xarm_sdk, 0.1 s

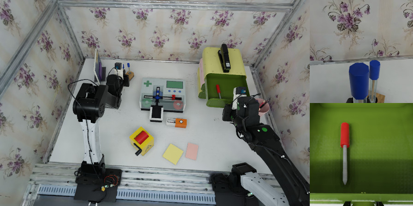R 291 -269 193, 82 -3 -57, -3 -100 1, 23. L 559 261 101, 99 -8 -13, -9 -100 0, 10. Camera -157 49 885, 54 2 -84, 5 -100 1
right.set_servo_cartesian([291.3, -269.1, 193.4, 179.5, -54.9, -1.3])
right.set_gripper_position(200)
left.set_servo_cartesian([559.1, 261.1, 100.9, -177.8, -82.7, -7.0])
left.set_gripper_position(90)

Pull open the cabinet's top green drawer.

right.set_servo_cartesian([291.3, -269.1, 193.3, 179.5, -55.0, -1.3])
right.set_gripper_position(150)
left.set_servo_cartesian([559.9, 261.7, 101.5, -178.8, -82.9, -6.1])
left.set_gripper_position(0)
